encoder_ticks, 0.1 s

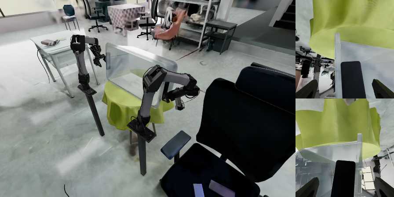R joints -29 100 77 -87 -38 66, 267 -374 141, 6 68 -73, -98 18 8, 91. L joints 31 100 78 -91 39 -62, 253 383 147, 5 -69 -72, 98 17 -10, 91. Camera -433 -795 820, 57 50 -65, 66 -75 0
1721,3189,2928,1060,1616,2804,91,2399,3185,2935,1012,2488,1338,91

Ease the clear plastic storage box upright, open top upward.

1701,3084,2906,1153,1655,2782,92,2425,3112,2908,1119,2467,1414,92
